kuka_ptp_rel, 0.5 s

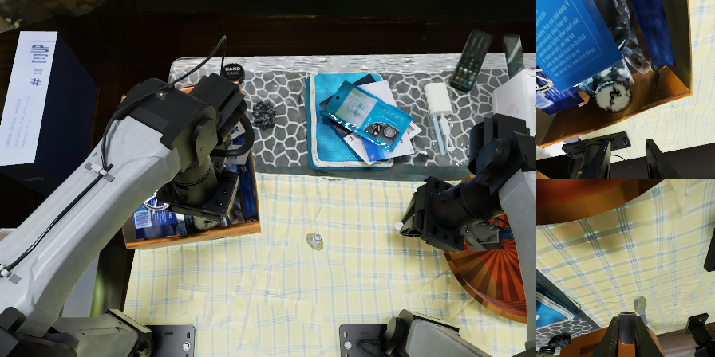R joints -17 77 58 -79 -17 89, 187 -236 119, -5 32 -95, -95 26 14, 15. L joints -30 91 80 -86 6 -16, 206 93 157, -14 -3 -99, -23 -97 6, 32. Camera 52 -2 719, 35 0 -94, -1 -100 0

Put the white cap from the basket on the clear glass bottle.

R: PTP_REL {A1 6.67, A2 -2.97, A3 -6.40, A4 5.86, A5 -13.11, A6 -0.70}
R: GRIP(9.1)
L: GRIP(32.0)
